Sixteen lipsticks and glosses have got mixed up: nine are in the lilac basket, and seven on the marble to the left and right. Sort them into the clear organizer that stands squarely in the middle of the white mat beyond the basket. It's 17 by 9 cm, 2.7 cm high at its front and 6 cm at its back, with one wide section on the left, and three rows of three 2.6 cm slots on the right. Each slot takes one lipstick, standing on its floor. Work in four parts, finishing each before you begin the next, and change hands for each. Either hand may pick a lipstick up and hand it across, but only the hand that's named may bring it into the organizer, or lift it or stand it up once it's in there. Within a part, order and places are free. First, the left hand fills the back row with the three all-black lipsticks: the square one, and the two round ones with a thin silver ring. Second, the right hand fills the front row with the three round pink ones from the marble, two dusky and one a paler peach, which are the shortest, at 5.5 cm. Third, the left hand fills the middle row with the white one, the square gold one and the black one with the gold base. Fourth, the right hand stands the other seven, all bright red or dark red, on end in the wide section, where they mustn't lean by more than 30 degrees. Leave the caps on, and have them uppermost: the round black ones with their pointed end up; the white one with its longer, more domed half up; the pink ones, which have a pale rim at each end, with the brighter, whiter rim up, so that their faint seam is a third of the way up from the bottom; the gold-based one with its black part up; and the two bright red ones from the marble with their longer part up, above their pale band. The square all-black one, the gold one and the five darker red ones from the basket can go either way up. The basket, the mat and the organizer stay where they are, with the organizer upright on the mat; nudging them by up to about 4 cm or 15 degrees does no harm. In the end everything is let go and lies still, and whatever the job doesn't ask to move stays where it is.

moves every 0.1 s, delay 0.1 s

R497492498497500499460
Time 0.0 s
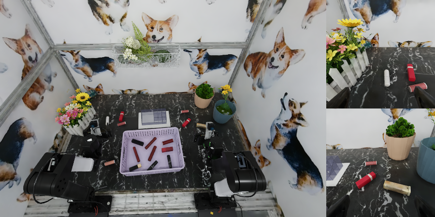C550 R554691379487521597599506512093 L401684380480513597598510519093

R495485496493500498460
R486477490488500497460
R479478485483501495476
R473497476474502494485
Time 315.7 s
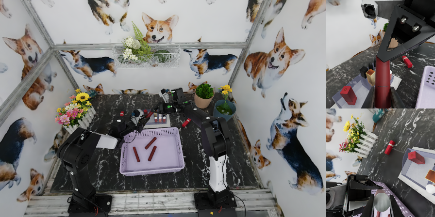C550 R479676400411543517546577544021 L473682393575511565565506424021

R500501499500500500492
R500500499500500500492
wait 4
L501500500500500500518
L501500500500500500518
L501500500500500500513
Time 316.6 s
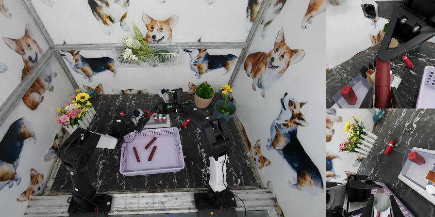C550 R479676400411543517546577544021 L473682393575511565565506424031

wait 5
L498498498
L496497496
L491493491
L486491488
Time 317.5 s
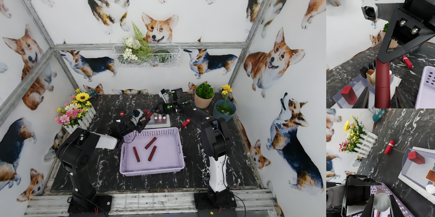C550 R479676399411543517546577544021 L473681392575511565565506424038

L485491488
L486492489
R500500502501501497490 L488493487
R498501504503503494490 L488492485
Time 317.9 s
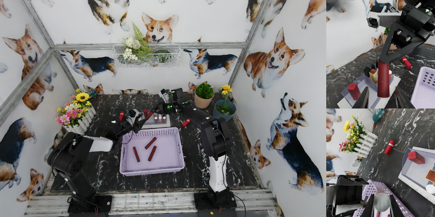C550 R479676400412544517546577544021 L468677389574509566566506425038

R496501507505505489490 L488489484
R493499511508506486490 L489487484
R493497516511508483490 L490488485
R494500518512509480490 L490490485497501502500
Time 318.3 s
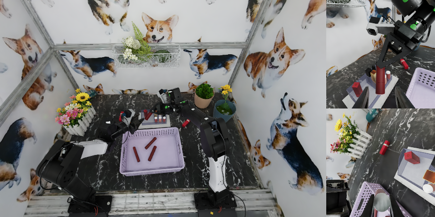C550 R477677400417551522555571544021 L464670384574508567566507425038

R497506519512510478490 L491491485497501502500
R498510520511511477490 L491492485496501502500
R499515521510512476490 L492492486496502502500
R500518522509512475490 L493492486496502502500
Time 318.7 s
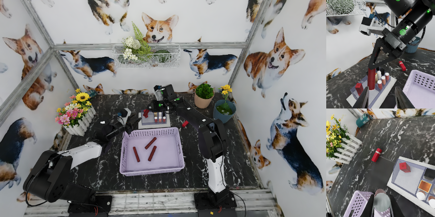C550 R474673404429561536570553548021 L462662380574507567566508426038

R501518521509512475490 L494491486496502502500
R502516521509512475490 L495490487496502502500
R503515520510513475490 L495488488496501502500
R503514520510513474490 L496486489496501502500
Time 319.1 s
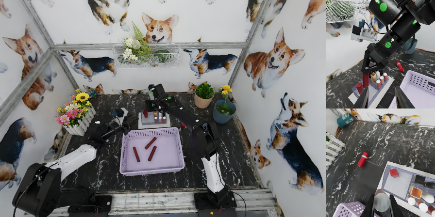C550 R471675408444569547582536545021 L460657376574508567566507425038

R504514519510512475490 L497483491497501502500
R505513518509511477490 L497482493
R508513515507510480490 L498487495
R510514512504508485490 L498491496
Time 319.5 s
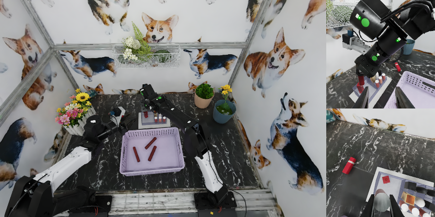C550 R468677412466572560591511539021 L458651372574509566566507425038

R510514508502505490490 L498493497
R509514506501503493490 L497491497
R506514505501502495490 L498490498
R505516505500502495490 L498489498
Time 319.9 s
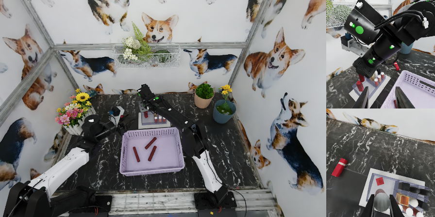C550 R469678414474573563594504535021 L458649370574511566566506425038

R504516505500501496490 L498489497
R502513506501501497490 L498489498
R502513505 L499491499
R502511505 L500493500
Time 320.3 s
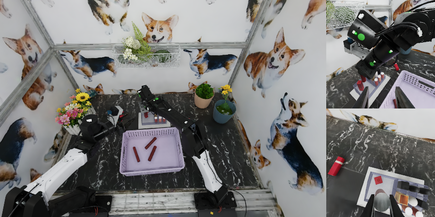C550 R470680413475574563594502535021 L457647369574511566566506425038

R501509506 L500495501
R501507506 L500495501
R501507506 L501494501
R501507505 L501494501
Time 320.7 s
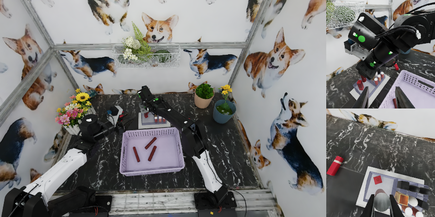C550 R470681414476574563594502534021 L457647368574512566566505425038

R501507504 L501495501
R501505502 L500498501
R501502501
hold
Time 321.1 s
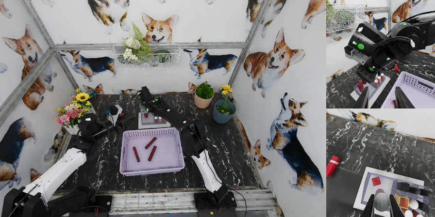C550 R470683414477574563594500534021 L457645369575511566565507425038

R500498501
hold
hold
hold
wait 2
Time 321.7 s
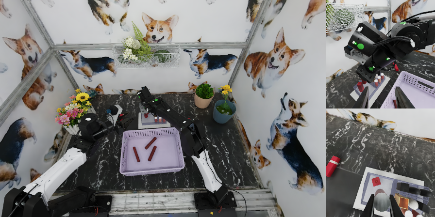C550 R470683415477574563594500534021 L457645369575511565565506424038

hold
hold
hold
hold
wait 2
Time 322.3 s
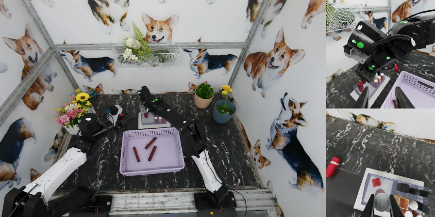C550 R470682415477574564594500534021 L457645369575511565565506424038

R501502499
R501502499500500498490
R501503499
R502505500
R502506500
R502507500
R501509500
R501511500
R501512500
R501512500
